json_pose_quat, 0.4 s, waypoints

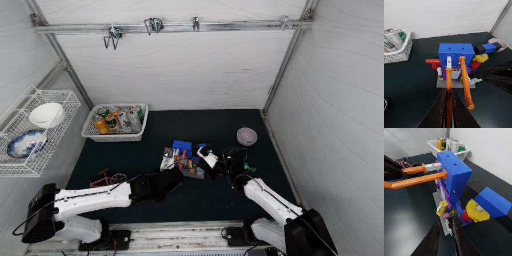R 271 -104 153, 52 71 -47, 82 -56 5, 22. L 240 19 194, 85 -19 -49, -22 -98 0, 10. Camera -138 -58 879, 65 -1 -76, -2 -100 -1
{"right": {"position": [0.271, -0.104, 0.153], "rotation": [0.220, -0.751, -0.412, -0.467], "gripper": 0.022}, "left": {"position": [0.240, 0.019, 0.194], "rotation": [0.055, 0.858, -0.096, 0.502], "gripper": 0.010}}

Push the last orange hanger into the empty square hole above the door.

{"left": {"position": [0.244, 0.015, 0.195], "rotation": [0.059, 0.857, -0.095, 0.502], "gripper": 0.004}}
